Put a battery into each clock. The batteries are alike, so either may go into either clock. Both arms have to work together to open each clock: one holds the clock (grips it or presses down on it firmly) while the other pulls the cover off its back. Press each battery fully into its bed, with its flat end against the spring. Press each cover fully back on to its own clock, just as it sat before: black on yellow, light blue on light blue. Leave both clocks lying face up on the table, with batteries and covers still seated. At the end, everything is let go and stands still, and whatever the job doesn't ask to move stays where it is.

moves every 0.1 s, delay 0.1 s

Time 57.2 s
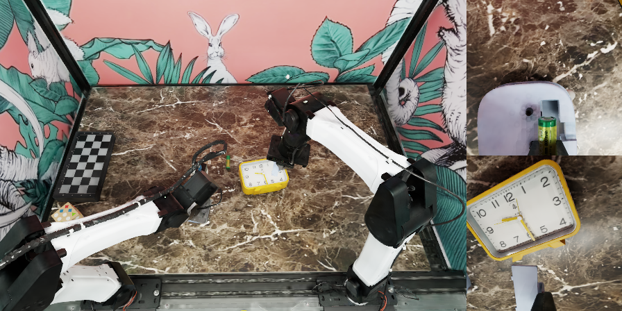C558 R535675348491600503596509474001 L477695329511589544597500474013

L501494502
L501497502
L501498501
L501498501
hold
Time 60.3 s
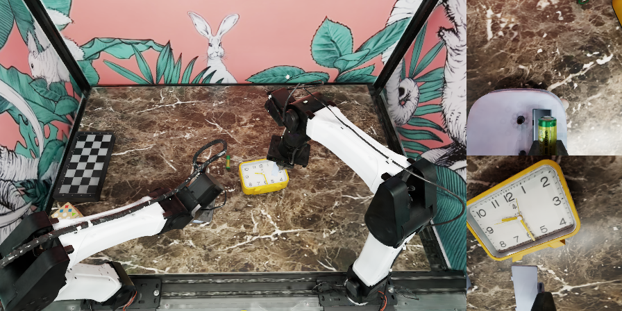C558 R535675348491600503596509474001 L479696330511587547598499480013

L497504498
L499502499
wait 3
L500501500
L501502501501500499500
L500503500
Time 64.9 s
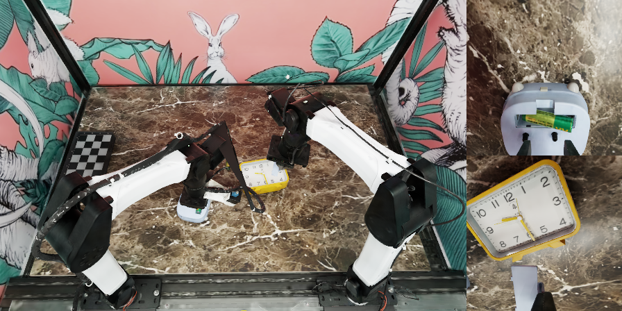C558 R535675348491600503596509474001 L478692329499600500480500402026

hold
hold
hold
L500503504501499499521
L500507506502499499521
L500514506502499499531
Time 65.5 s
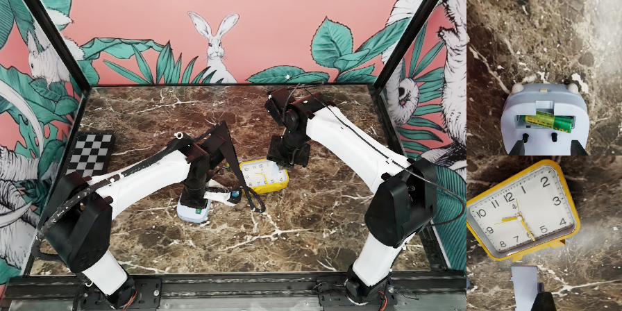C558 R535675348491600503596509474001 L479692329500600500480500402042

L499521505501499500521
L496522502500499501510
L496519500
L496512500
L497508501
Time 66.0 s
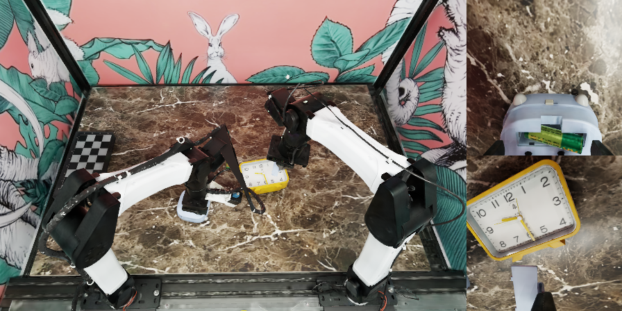C558 R535675348491600503596509474001 L479697330500600500480500402067

L496506500
L496506500
L495506499499500501494
L495506499499500501494
L496505499499500501488
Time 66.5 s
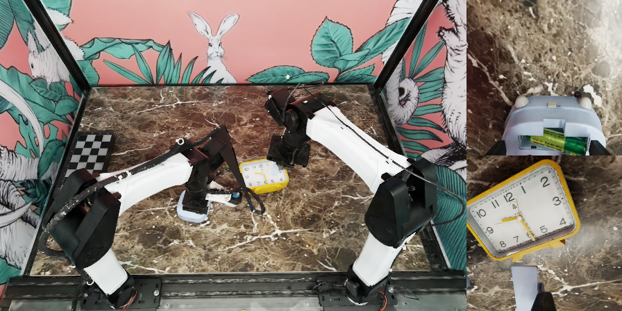C558 R535675348491600503596509474001 L479697331501600501480501402063

L498503499500500501488
L499502499500500500489
L499501500500500500494
hold
hold
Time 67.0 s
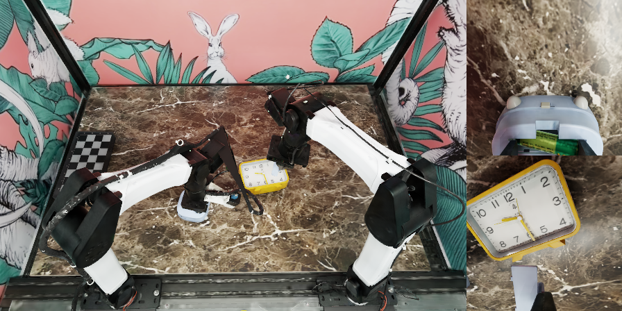C558 R535675348491600503596509474001 L478699330500600500480500402046

hold
hold
L500499501501500500512
L500499501501500500512
L500499500500500500507
hold
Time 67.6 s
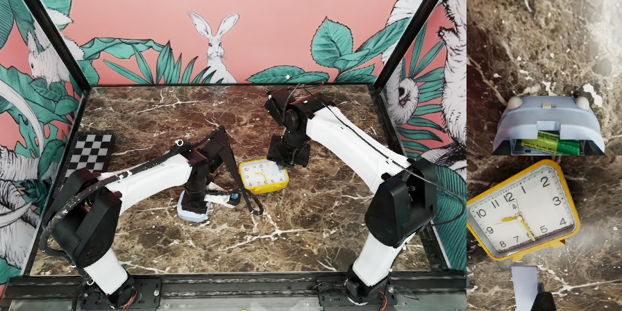C558 R535675348491600503596509474001 L478699330501600500480501402058

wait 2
L499496499
L497493497499500501500
L497486497499500501494
L499478499500500501494
L501477502501500500488
L502478503502500499488
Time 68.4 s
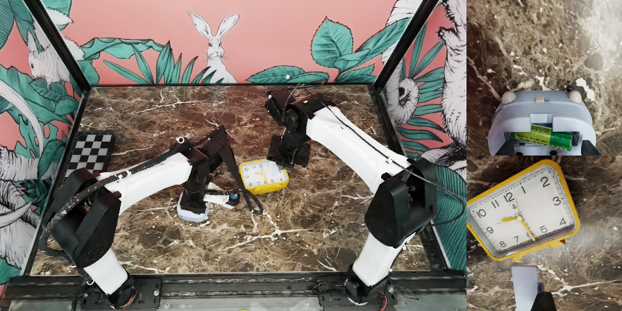C558 R535675348491600503596509474001 L478697329499600498480498402051

L501484501501500499488
L500487500502500499488
L501488501502500499488
L501489502502500498493
L502489502
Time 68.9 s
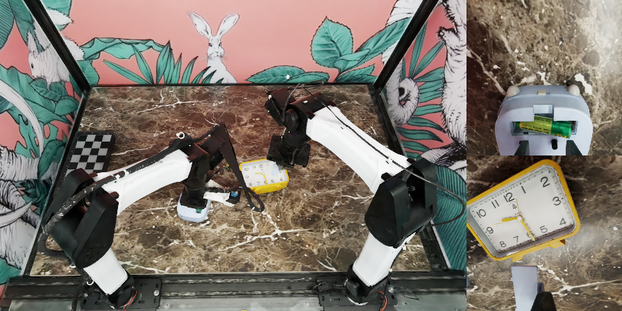C558 R535675348491600503596509474001 L477695330498600498480497402028

L502490502503500498500
L502491502
L501494501
L501498501
hold
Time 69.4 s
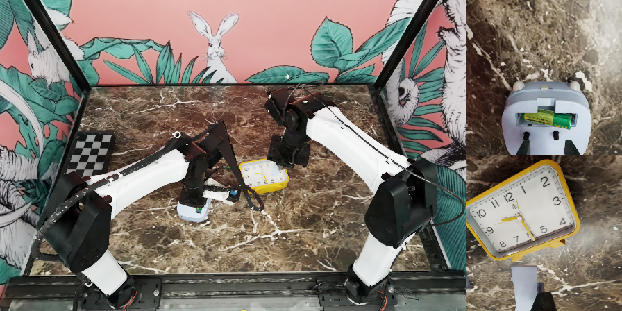C558 R535675348491600503596509474001 L478692330500600500480500402028

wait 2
L502504501
L503507503500499500500
L502509503
L502512503
L502512502
L501512500
L499512498
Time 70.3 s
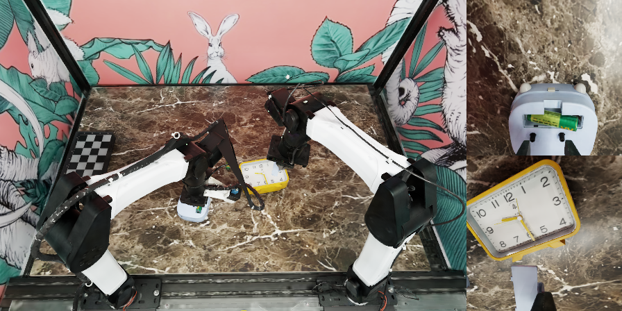C558 R535675348491600503596509474001 L479692331502600502480503402028

L498512498498499502500
L498512497497499502500
L498512497497499502500
L498511497497499502500
L499507498
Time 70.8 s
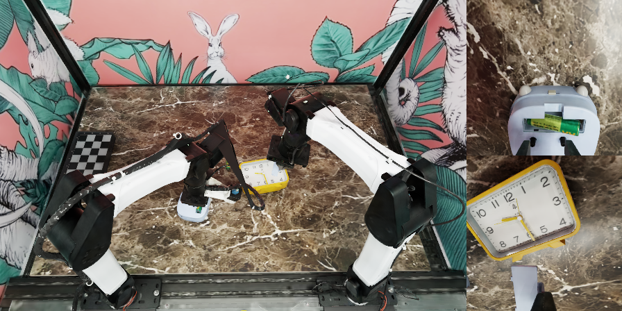C558 R535675348491600503596509474001 L479694331501600501481501402028

L500503499
hold
hold
L500501498
L500502498
L501504497
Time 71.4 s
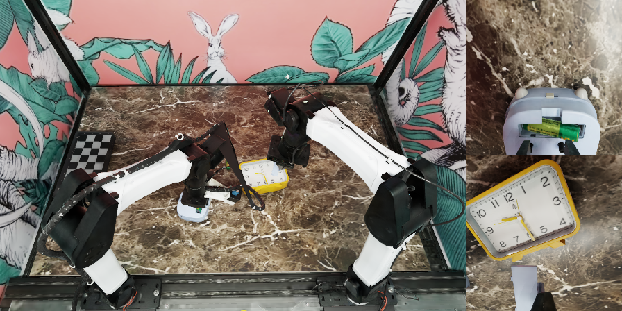C558 R535675348491600503596509474001 L478695331500600500481500402028

L501505497501501499500
L501508498
L502509500
L503508502
L502510500
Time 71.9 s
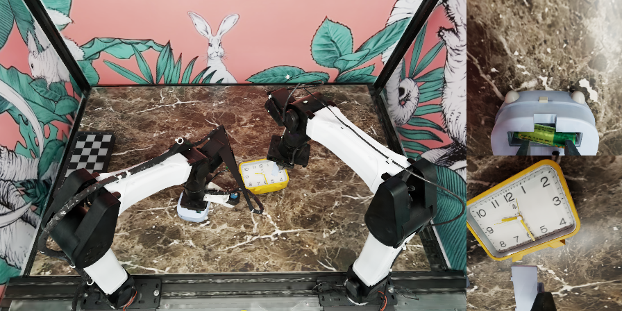C558 R535675348491600503596509474001 L477698330499600500482499402028

L502510500
L502509500500501500500
L502508500
L502503501
L501504500
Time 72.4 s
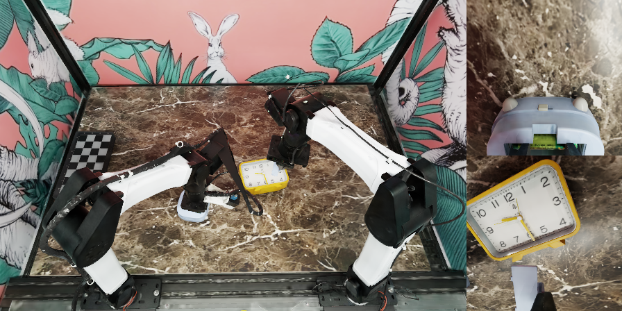C558 R535675348491600503596509474001 L478700330500600500482500402027

L500505499
L498508497498501502500
L497511495497501502500
L496512494497501503500
L496513494497501503500
L496513494497501503500
L496513494497501503500
L496511494497501503500
L496508494497501503500
L497499496498500502500
L499491498499500501500
L500482501
L499474502
L501473504
L501476503
L500483501
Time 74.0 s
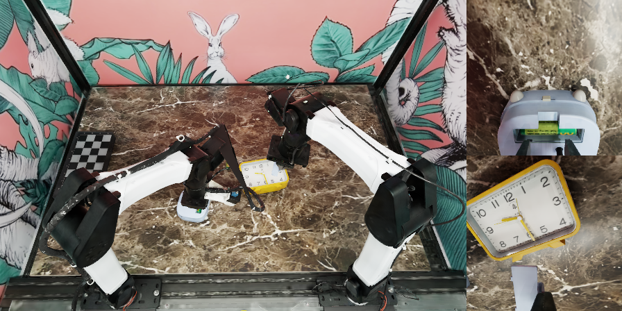C558 R535675348491600503596509474001 L478696330499600499482499402027

L499487500
L500489501
L500489502
L501489502
L501489503
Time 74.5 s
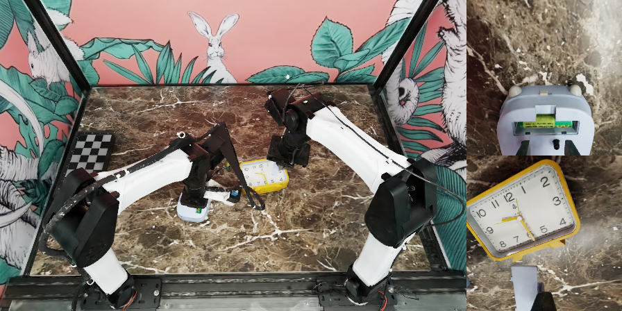C558 R535675348491600503596509474001 L478694330498600498482498402027

L502491502
L501493501
L500495500
L500495501
L500497501
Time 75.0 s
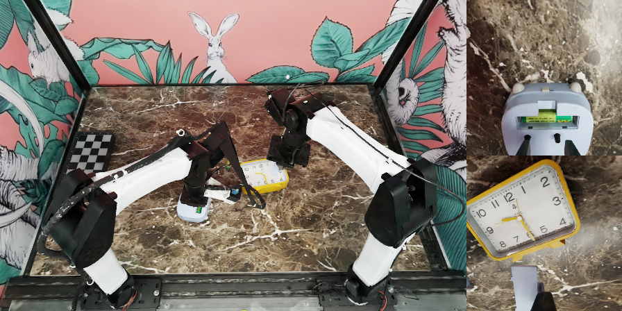C558 R535675348491600503596509474001 L478693330499600499482498402027

hold
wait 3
R493501498 L490496502500497502500
R486502495500499499500 L479491505500493505500
R469504490 L454484515500483509500
R454506486500498498500 L435480525500475512500
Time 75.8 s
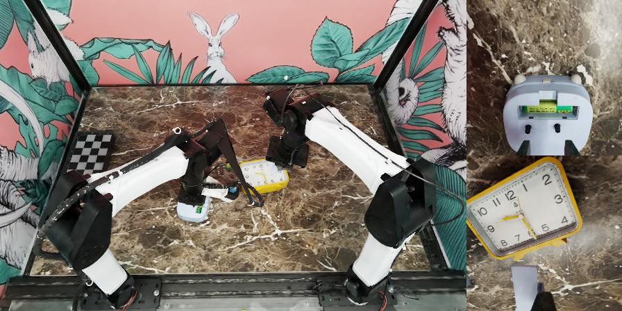C558 R533675347491600503596509475001 L475691331497600499485499401027

R444509485499498498500 L422485534500468513500
R442512486 L418492537499466514500
R444515485499501497500 L422506535498467513500
R446516484499501497500 L427520534496469512500
R446519484499501497500 L446527523494476509500
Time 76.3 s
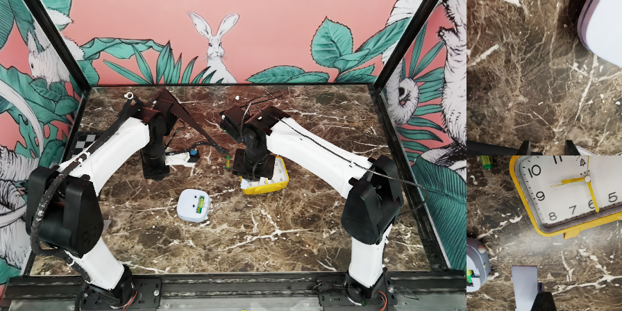C558 R510679339493600501598507481001 L445685347486599498527502404027

R447521484499501497500 L463526515495483507500
R448523484499501497500 L482517508497491504500
R448525484499501496500 L494511505499496502500
R456527487500501497500 L497508504499497501500
R465528490 L499508503499498502500
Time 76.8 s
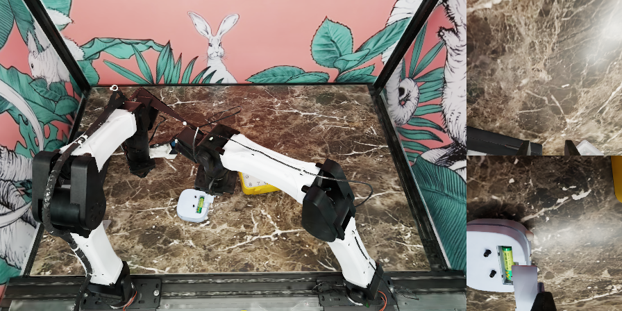C558 R487687332494600501599506485001 L433690351482598492543500410027

R484523494500502497500 L499508503498498502500
R492517500 L498508502498498502500
R497510502 L498508501
R498508502 L499505500
R500508501 L499502500
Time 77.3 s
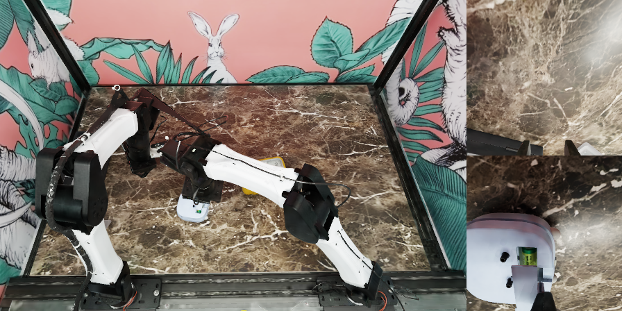C558 R481692330495600501599505484001 L433692352481598490545500411027

R500508500 L500501499
R501508500
R501508499
R501508499
R501508499
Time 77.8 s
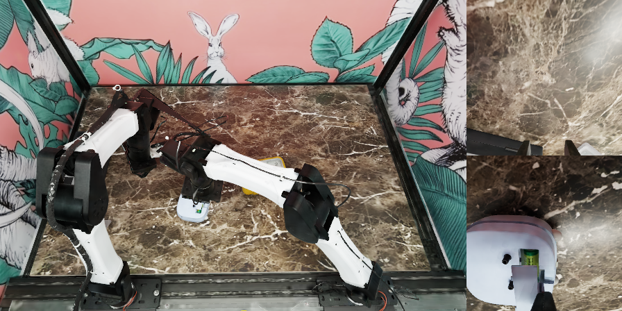C558 R481692331495600501598505483001 L433692352480598490545500411027

R501506498
R500503498
hold
hold
hold
